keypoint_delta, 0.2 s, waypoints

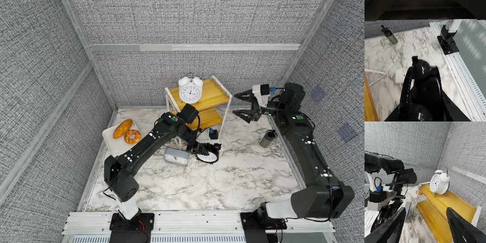R 216 444 463, -97 5 25, 23 -20 95, 76. L 109 616 352, 72 67 -17, -24 0 -97, 39. Camera 880, 0 77 64, 100 0 0

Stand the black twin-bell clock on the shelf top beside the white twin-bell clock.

R514531425502520524511523513 L487479511537459525519459449
